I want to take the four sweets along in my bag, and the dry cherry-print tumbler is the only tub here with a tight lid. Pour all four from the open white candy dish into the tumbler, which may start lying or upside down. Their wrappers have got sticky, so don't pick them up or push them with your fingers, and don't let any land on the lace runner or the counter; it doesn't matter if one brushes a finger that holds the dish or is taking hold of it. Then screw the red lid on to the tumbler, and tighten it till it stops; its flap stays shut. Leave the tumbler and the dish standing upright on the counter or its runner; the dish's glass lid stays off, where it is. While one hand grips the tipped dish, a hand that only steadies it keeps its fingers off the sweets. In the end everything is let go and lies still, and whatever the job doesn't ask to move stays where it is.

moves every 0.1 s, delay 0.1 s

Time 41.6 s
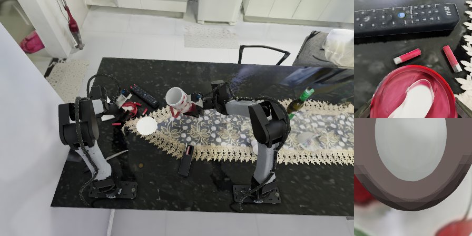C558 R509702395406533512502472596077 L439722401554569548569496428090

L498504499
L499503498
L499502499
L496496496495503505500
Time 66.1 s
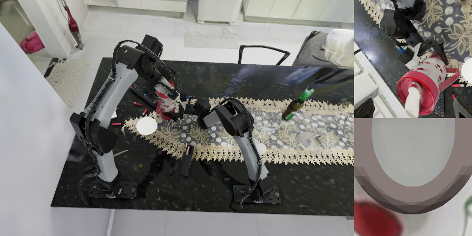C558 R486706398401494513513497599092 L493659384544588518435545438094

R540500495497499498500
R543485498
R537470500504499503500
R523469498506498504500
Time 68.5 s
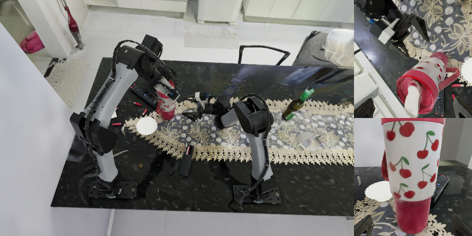C558 R509701396401496512512500599092 L493659384544588518435545438094

hold
hold
hold
hold
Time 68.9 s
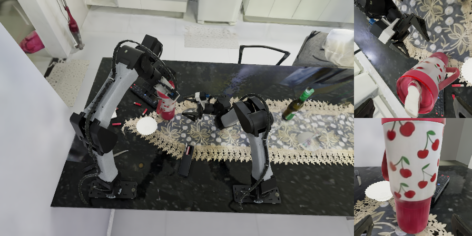C558 R509701395401496512512500599092 L493659384544588518435545438094

hold
hold
hold
hold
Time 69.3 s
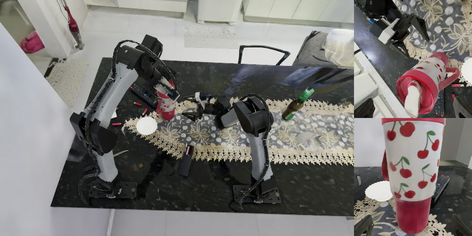C558 R509701395401496512512500599092 L493659384544588518435545438094

hold
hold
hold
hold
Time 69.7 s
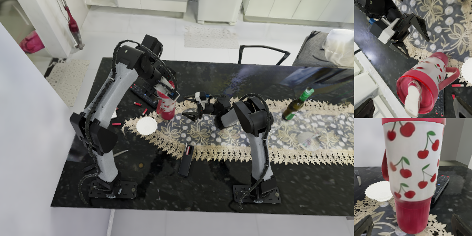C558 R509701395401496512512500599092 L493659384544588518435545438094

done
